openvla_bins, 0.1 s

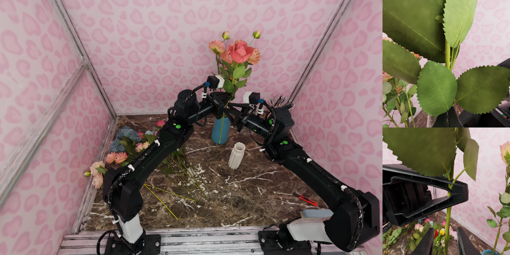R 141 -74 675, -78 -53 32, 62 -61 50, 31. L 141 -117 639, 86 -46 20, 49 68 -55, 1. Camera 876, -1 -63 -77

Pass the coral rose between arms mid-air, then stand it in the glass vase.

126 127 129 128 128 128 74 128 128 128 128 128 128 0
